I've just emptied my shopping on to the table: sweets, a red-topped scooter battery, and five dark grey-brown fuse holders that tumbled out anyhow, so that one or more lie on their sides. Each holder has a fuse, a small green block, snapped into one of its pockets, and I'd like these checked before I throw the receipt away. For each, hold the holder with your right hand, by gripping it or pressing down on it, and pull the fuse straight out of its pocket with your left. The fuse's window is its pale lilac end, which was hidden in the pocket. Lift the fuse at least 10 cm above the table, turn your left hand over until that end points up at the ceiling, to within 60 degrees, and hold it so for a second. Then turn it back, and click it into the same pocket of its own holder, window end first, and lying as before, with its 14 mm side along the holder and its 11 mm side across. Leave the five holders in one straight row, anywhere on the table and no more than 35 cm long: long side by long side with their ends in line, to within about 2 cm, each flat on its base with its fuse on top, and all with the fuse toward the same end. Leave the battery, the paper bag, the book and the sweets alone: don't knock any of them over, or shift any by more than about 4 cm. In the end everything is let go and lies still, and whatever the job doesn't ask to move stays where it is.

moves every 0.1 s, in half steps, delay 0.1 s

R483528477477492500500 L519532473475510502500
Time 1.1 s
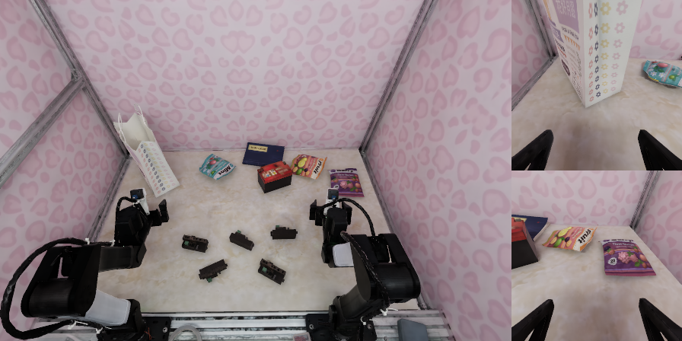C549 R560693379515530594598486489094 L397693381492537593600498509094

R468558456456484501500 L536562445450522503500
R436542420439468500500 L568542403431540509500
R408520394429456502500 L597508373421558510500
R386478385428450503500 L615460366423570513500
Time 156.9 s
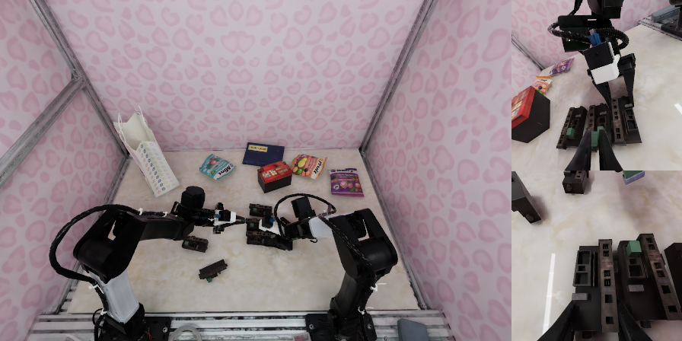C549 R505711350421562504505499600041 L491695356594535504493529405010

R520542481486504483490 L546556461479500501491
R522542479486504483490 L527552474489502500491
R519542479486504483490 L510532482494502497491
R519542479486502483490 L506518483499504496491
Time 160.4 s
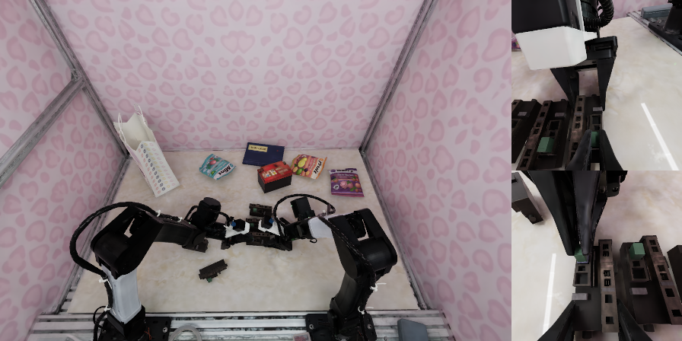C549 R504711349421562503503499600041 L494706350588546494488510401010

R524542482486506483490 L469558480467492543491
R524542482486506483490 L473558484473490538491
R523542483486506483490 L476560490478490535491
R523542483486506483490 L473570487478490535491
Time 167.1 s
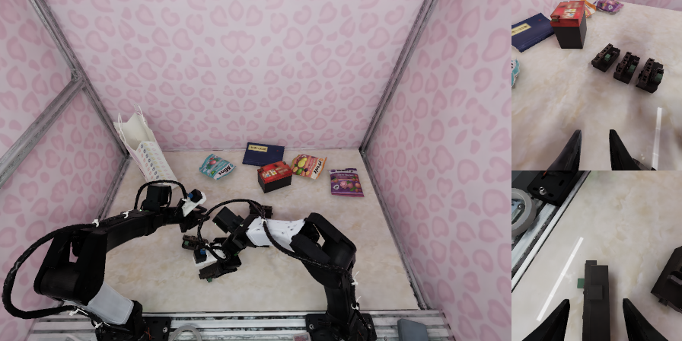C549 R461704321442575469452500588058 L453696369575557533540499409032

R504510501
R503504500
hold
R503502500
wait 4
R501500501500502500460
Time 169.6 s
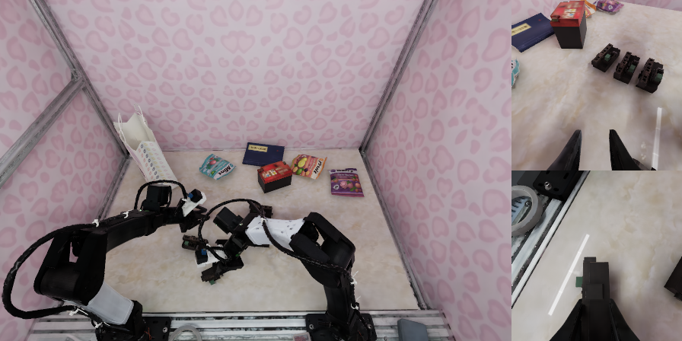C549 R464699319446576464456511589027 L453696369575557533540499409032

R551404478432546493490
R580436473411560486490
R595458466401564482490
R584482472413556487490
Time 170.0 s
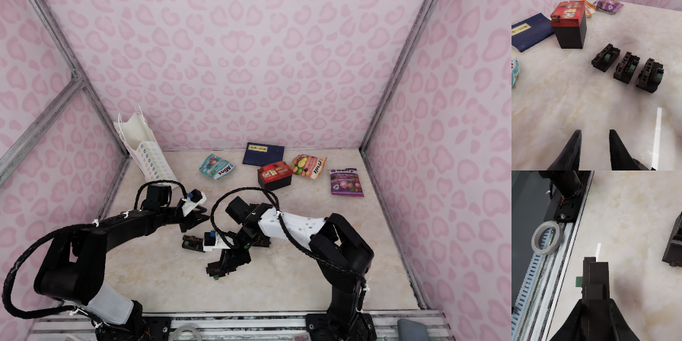C549 R474693320439566457482542589027 L453696369575557533540499409032

R562492484431546498490
R533516491459528504490
R513534496479516507490
R501530496491506506490
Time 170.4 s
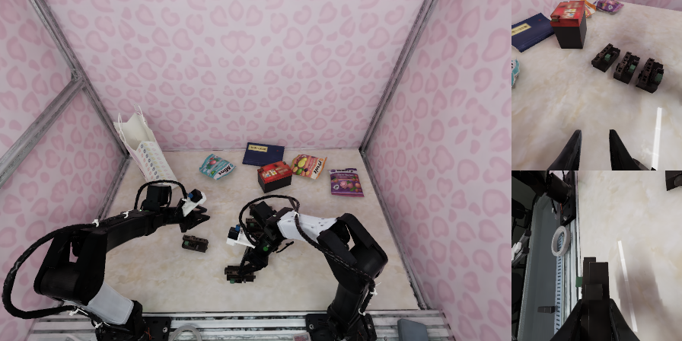C549 R484698319433558454504565576027 L453696369575557533540499409032

R500526494493500504490
R497510494494498503490
R496498496496498504490
R496492496497498506490
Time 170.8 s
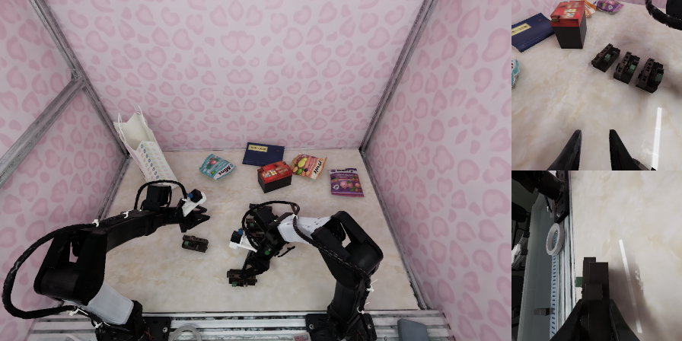C549 R485703319433558453505566575027 L453696369575557533540499409032

R496492496497498506490
R497492494497498506490
R497492494496498504490
R497492494
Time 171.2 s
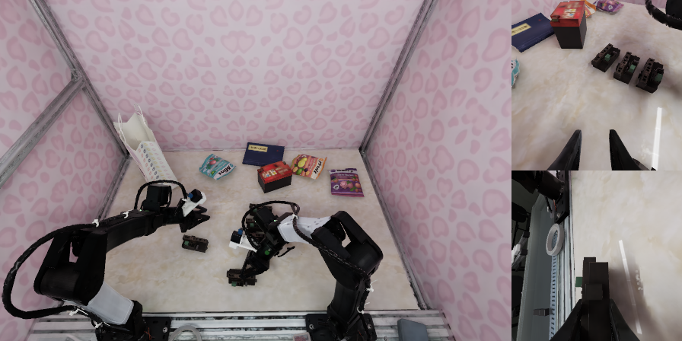C549 R484702319433557453504566575027 L453696369575557533540499409032

R499494496
R499496496
hold
hold
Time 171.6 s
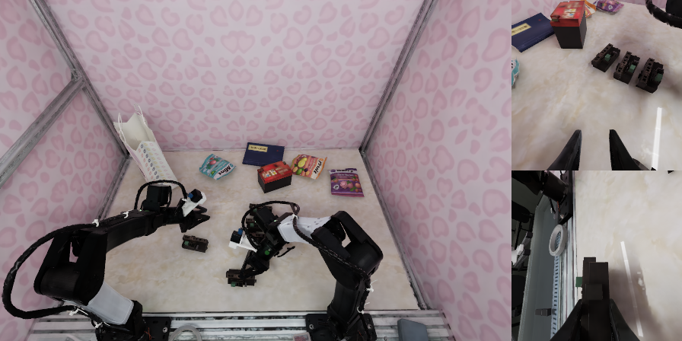C549 R484702318432556452502567574027 L453696369575557533540499409032

hold
hold
hold
hold
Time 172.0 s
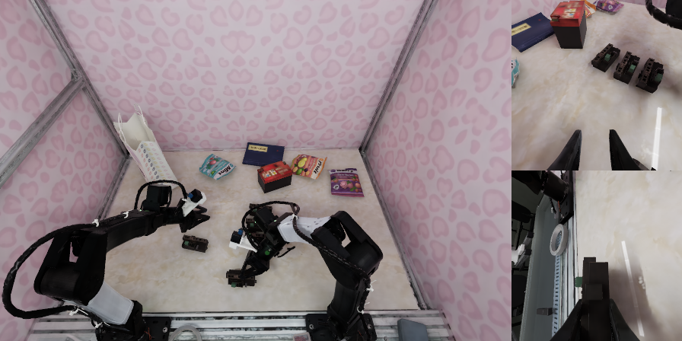C549 R484702318432555451503568574027 L453696369575557533540499409032

hold
R497504506503500503490
R494510508
R496516507
R494518506
R496516504506500503505
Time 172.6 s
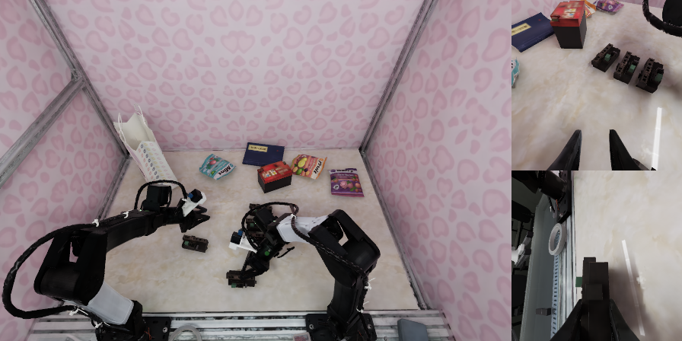C549 R484704318433555451503568573027 L453696369575557533540499409032

R499514501
R501514499501500501514
R504512496500500500512
R506510497500500500508
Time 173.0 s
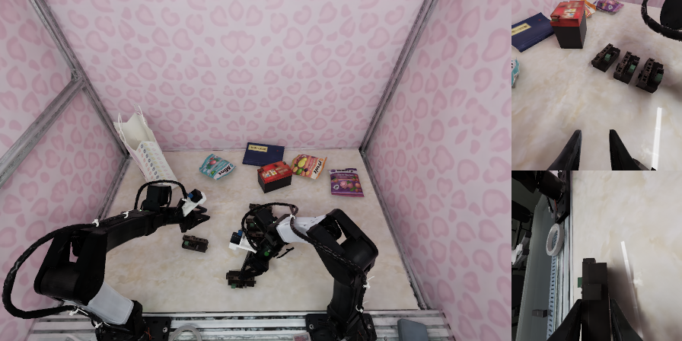C549 R484705318432555451502568574038 L453696369575557533540499409032

R507510499
R508508506500498497500
R510508513
R510506524
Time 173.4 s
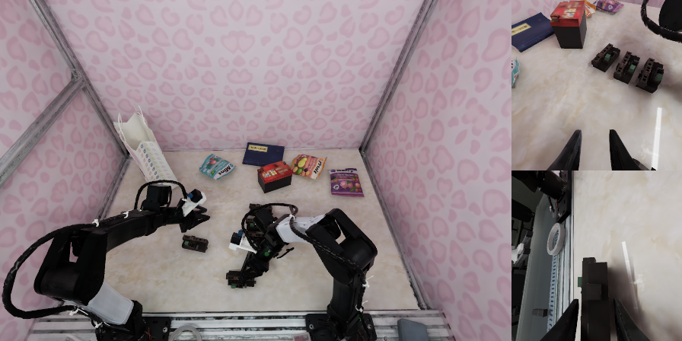C549 R484705318433555450501568573038 L453696369575557533540499409032

R508500531
R504496538
R501494541503502500500
R509472530500500494500
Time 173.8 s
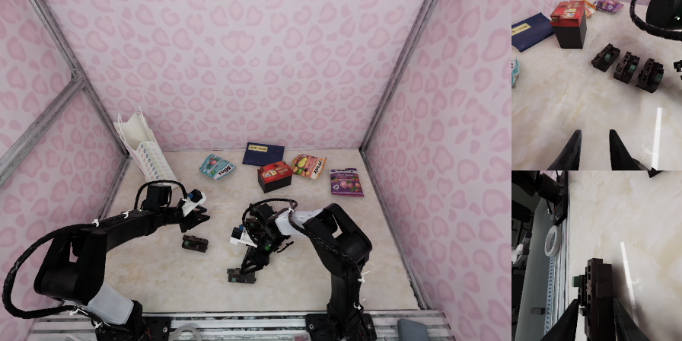C549 R484705325432555451501567574038 L453696369575557533540499409032

R520450514497500489500
R512440521520500492505
R507436530545502495505
R507442530589508506518
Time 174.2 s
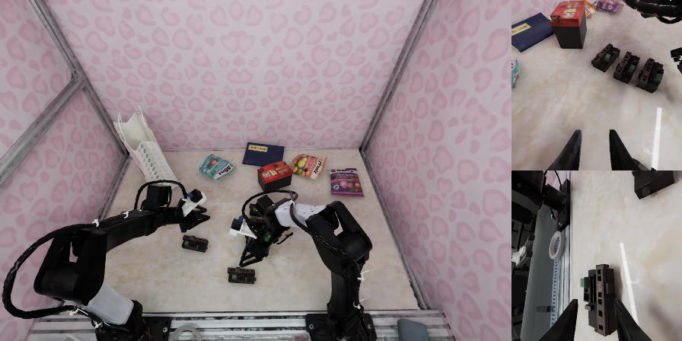C549 R484697328432557454501564577043 L453696369575557533540499409032

R508452528620516512515
R517478500619522519520
R514488500611528526513
R514510503576522521510
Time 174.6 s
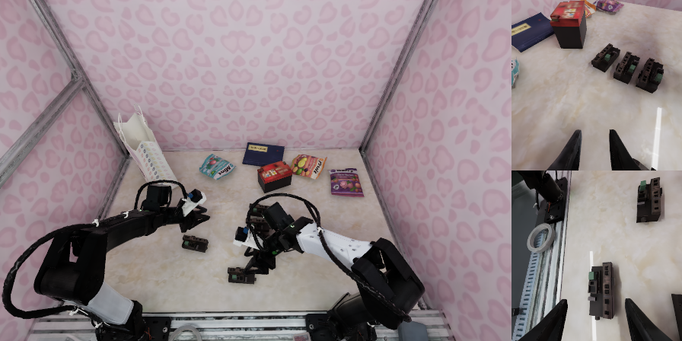C549 R490694317425565489498515599071 L453696369575557533540499408032

R511522500548516515500
R498508521530514510500
R494498525521514507500
R490482535520514506500
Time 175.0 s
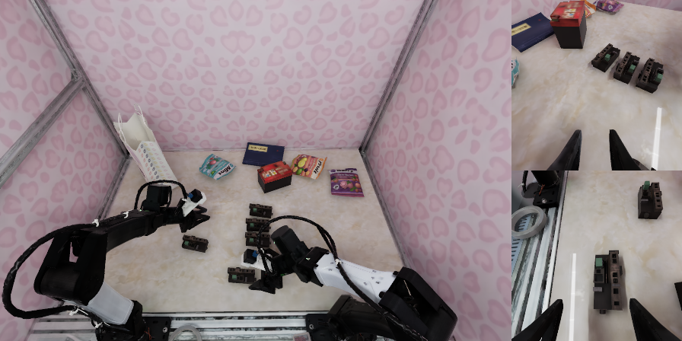C549 R493698314423564495499506600073 L453696369575557533540499408032

R490482532518512507500
R492484530517512506500
R493484527515512504500
R494488523513510504500
